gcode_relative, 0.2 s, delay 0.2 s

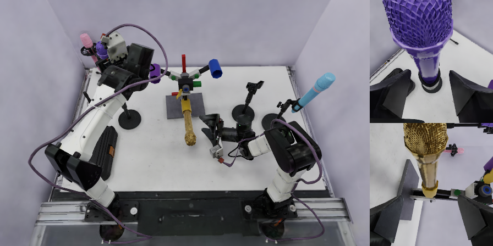R 328 -59 117, 23 96 -18, 10 16 98, 88. L 397 252 372, 72 62 -32, 65 -76 -1, 66. Camera -157 12 948, 51 1 -86, -1 -100 -1

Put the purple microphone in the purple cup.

T1 G91 G1 X0.0 Y0.0 Z0.0 A0.0 B0.0 C0.0 S88.4
T2 G91 G1 X4.2 Y4.1 Z-1.9 A0.0 B0.1 C0.1 S65.5
